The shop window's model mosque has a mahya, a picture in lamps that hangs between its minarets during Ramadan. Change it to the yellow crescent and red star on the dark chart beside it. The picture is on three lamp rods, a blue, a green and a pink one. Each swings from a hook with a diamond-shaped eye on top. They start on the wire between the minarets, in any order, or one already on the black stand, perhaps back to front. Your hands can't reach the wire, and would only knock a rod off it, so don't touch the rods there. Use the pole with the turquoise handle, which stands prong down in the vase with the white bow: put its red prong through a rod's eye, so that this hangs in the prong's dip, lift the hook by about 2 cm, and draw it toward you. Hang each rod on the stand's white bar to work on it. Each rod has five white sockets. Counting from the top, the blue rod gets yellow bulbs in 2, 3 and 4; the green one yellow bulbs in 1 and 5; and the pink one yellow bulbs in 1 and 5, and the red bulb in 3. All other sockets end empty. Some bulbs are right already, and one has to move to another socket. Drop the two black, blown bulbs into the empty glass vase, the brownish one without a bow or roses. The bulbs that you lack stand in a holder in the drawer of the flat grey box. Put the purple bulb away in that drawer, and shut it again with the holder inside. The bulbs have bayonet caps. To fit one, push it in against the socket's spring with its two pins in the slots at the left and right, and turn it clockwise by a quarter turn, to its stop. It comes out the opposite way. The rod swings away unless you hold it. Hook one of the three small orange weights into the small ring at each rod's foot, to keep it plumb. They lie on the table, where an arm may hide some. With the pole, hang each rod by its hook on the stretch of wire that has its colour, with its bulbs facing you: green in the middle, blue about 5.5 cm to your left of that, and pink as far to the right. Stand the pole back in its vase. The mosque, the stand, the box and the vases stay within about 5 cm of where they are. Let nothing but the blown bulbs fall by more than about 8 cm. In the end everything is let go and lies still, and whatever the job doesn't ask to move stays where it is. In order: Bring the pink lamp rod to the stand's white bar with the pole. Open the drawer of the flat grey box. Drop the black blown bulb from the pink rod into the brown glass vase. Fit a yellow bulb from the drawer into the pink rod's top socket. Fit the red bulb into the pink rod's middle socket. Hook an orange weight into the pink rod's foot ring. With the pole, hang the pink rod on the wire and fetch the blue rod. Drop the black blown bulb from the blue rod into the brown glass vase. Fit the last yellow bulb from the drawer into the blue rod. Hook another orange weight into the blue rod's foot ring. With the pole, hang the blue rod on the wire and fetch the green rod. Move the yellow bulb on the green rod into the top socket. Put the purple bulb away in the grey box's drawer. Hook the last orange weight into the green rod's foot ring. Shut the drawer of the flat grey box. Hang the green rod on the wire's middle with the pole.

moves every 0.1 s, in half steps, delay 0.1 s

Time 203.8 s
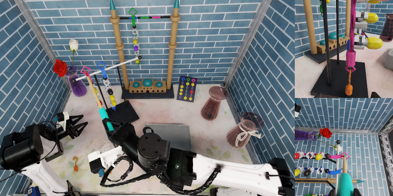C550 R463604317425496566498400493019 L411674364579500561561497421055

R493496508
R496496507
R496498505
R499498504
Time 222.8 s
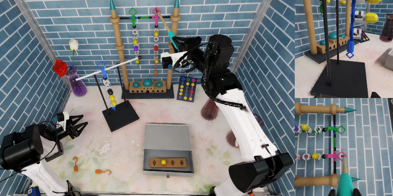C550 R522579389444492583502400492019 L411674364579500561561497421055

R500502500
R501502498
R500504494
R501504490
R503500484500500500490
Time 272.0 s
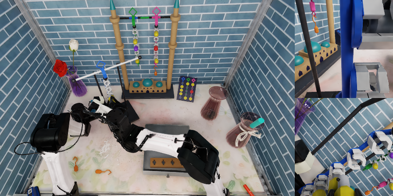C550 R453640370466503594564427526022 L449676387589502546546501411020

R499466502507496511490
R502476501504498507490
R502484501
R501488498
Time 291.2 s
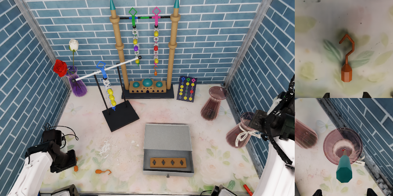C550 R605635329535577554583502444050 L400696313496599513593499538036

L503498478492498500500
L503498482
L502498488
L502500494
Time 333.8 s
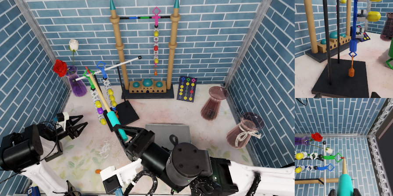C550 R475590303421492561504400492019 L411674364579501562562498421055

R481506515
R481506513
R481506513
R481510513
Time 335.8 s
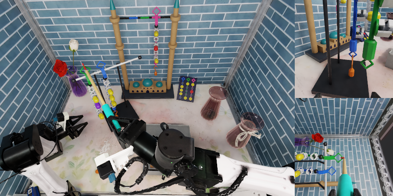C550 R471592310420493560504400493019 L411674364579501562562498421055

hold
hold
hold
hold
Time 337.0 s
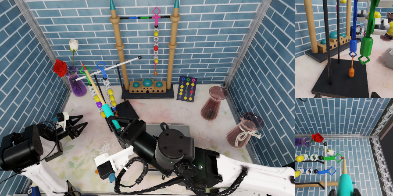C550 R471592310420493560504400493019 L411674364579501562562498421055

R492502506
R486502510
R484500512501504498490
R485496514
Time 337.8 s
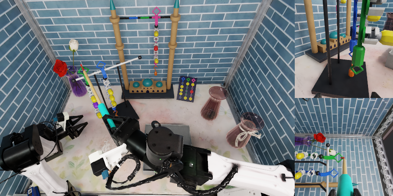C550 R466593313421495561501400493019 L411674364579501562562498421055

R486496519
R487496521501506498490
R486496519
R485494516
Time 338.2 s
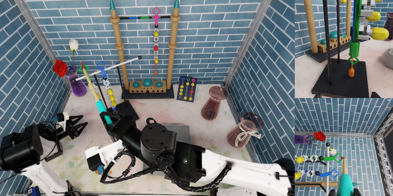C550 R464594315422496563500400494019 L411674364579501562562498421055

R488496519501504498490
R492494514
R495492509
R501496504
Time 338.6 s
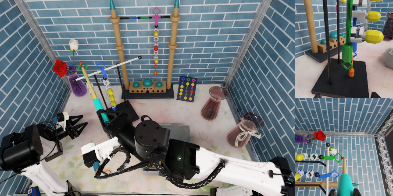C550 R462594318423496564500400494019 L411674364579501562562498421055

R503498503
R503504503
R504508501
R504512501499502496490
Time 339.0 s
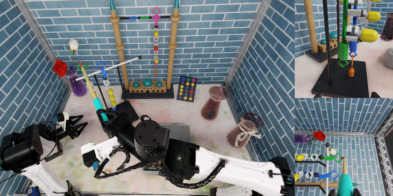C550 R462593318423496564500400494019 L411674364579501562562498421055

R506518500
R506524500500500494490
R507528498500500492490
R509526497500500494490
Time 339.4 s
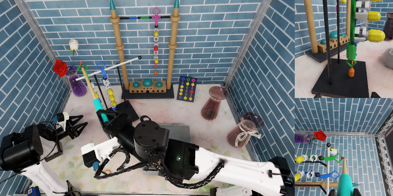C550 R461595318423497564499400494019 L411674364579501562562498421055

R510520495500500494490
R512522493500500494490
R513524491498500493490
R512526493499500491490
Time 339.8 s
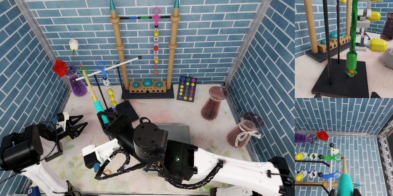C550 R461597318423498564498400494019 L411674364579501562562498421055

R511528493499500491490
R510528495499500491490
R508528494499500491490
R507526496499500491490
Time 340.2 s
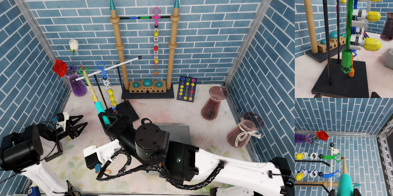C550 R462597317423497564498400494019 L411674364579501562562498421055

R507526496499500491490
R507526496499500491490
R507526496499500489490
R506522495499500491490
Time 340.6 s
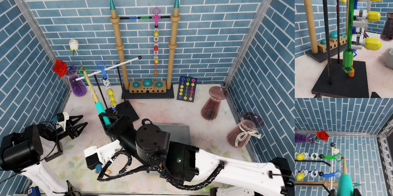C550 R462598317423498564498400494019 L411674364579501562562498421055

R503518497499500491490
R501518498499500491490
R500516500498500493490
R499514502
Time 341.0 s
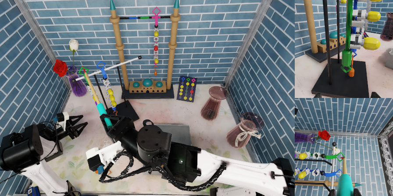C550 R463599317423499564496400494019 L411674364579501562562498421055

R499508502
R499504502
hold
hold
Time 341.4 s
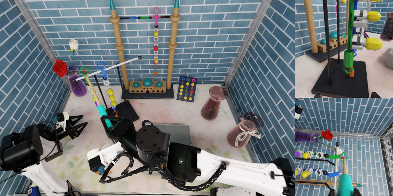C550 R463601317423501564494400495019 L411674364579501562562498421055

hold
R499496498
R497496495
R500496492
R502496488499498502490
R506498487
R510500486499496502490
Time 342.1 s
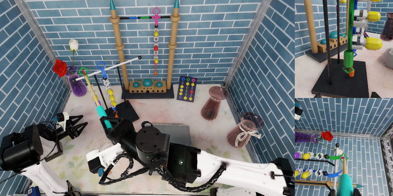C550 R463600316422501563494400494019 L411674364579501562562498421055

R512502487
R512504487
R509504484
R509506484500496500490
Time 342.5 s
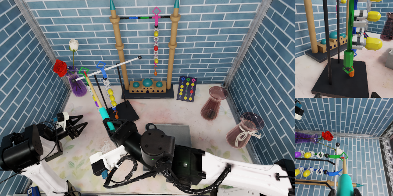C550 R465601314422501562494400494019 L411674364579501562562498421055

R506502487
R507502492
R502500492
R499502496
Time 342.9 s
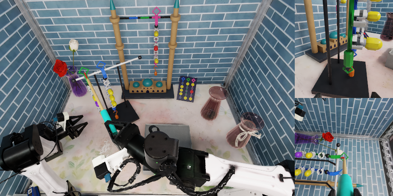C550 R467601312421501561494400494019 L411674364579501562562498421055

hold
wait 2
R510500482
R521498467499500502490
R538498457500494506490
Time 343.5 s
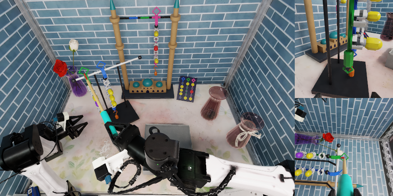C550 R467602311421501561494400494019 L411674364579501562562498421055

R551496461501492511490
R568502489502492515490
R567502506501494517490
R551500511502494515490
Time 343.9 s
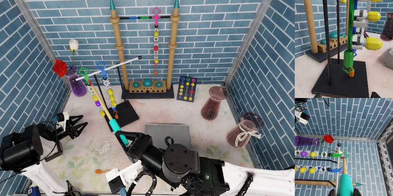C550 R476604305418499558497400493019 L411674364579501562562498421055

R533496521502496513490
R518496524501496511490
R511500526501498509490
R506498521500498508490
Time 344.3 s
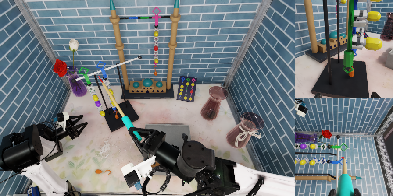C550 R484605309419495559501400493019 L411674364579501562562498421055

R499494516500496508490
R495490515500498508490
R493490517500498506490
R489494515
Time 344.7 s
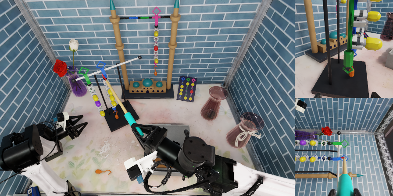C550 R485606313420494560502400493019 L411674364579501562562498421055

R488498519499500504490
R486498519
R485498514
R487494509
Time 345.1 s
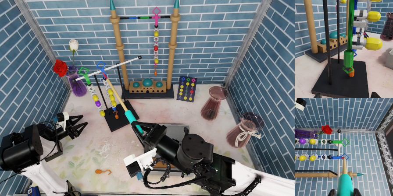C550 R485606315421495561501400493019 L411674364579501562562498421055

R490490505
R491490503
R490490505
R490490505
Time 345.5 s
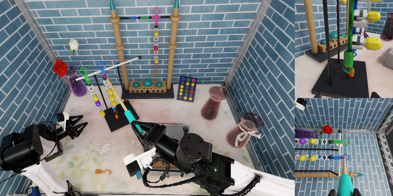C550 R484606315420495560502400493019 L411674364579501562562498421055

R493492504
R496490501
R500488500
R502490501
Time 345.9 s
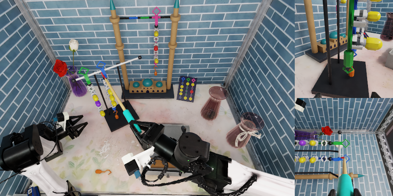C550 R483606316420494560503400494019 L411674364579501562562498421055

R502492501
R500494500
R500494500
hold
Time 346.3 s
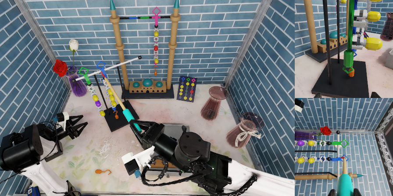C550 R483606316420493560504400493019 L411674364579501562562498421055

hold
hold
hold
R496500507501504498490
R493500515
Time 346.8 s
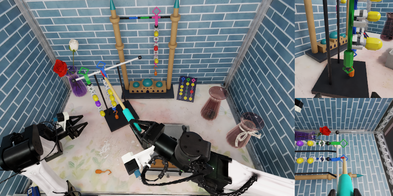C550 R483605316420493560504400493019 L411674364579501562562498421055

R493500515
R495500515501504496490
R496496513501504498490
R495494515
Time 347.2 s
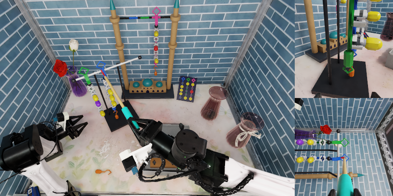C550 R482605318421494561503400494019 L411674364579501562562498421055

R496500513501504498490
R497504511
R496502507501504498490
R498498506
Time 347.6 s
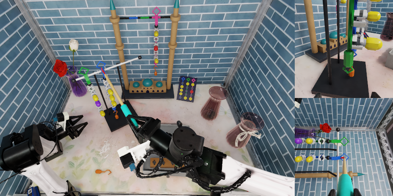C550 R481605320422494562502400494019 L411674364579501562562498421055

R501496504
R503498503
R503500503
R503500503
R503500503
R503500503
hold
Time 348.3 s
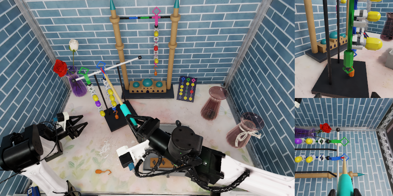C550 R481605320422494562502400494019 L411674364579501562562498421055

hold
hold
hold
hold
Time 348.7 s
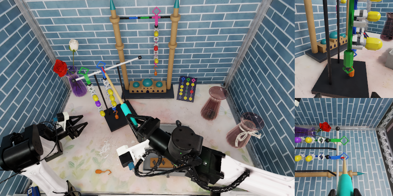C550 R481605320423494563502400493019 L411674364579501562562498421055

R496500505
R493498508
R488496513499502498490
R486494512
R486492512
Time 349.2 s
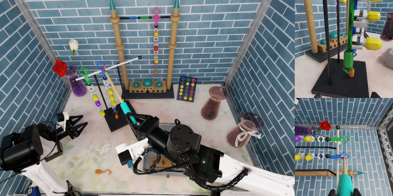C550 R480604322423494564502400493019 L411674364579501562562498421055

R488498513
R489500509
R487502509499500498490
R487500509
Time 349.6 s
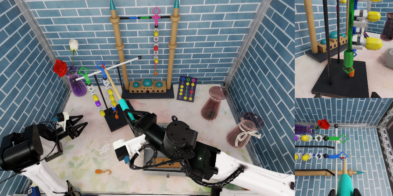C550 R479603324424494565502400493019 L411674364579501562562498421055

R488500505
R492500506
R493498504
R494498505
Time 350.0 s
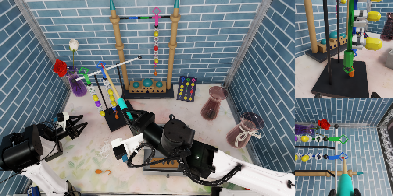C550 R478603325425495565501400493019 L411674364579501562562498421055

R493500502
R496502501
R494502498
R496502499
R494502498
R496502499
hold
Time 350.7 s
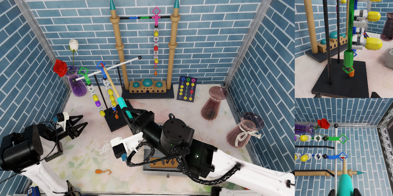C550 R477603326425495566501400493019 L411674364579501562562498421055

hold
hold
R498494499
R498488499500500500490
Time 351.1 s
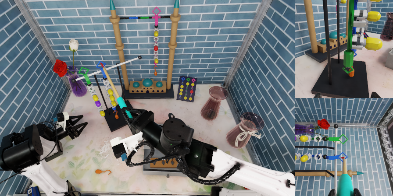C550 R477602326425495565501400493019 L411674364579501562562498421055

R500482500501500502490
R500484500
R500484500501502502490
R500480500
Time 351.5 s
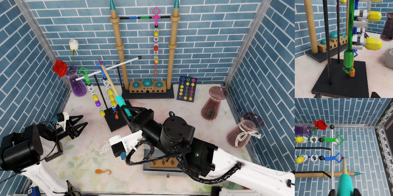C550 R477600326424493565503400493019 L411674364579501562562498421055

R502476499503502505490
R502472499502502507490
R504472499504502507490
R504470499503502509490
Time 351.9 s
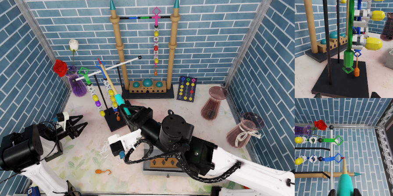C550 R476599326424494565502400493019 L411674364579501562562498421055

R507470498503502509490
R507470496503500509490
R507472496503500509490
R507472496503500509490
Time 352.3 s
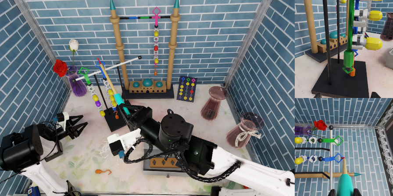C550 R476598326424494565502400493019 L411674364579501562562498421055

R507472496503502509490
R507472496503502509490
R507474496504502507490
R509476499504502507490
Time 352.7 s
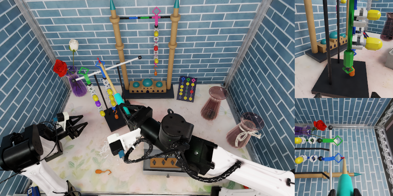C550 R476598326424494565503400493019 L411674364579501562562498421055

R508480500504502507490
R506482500505502506490
R505484497505500506490
R505486497
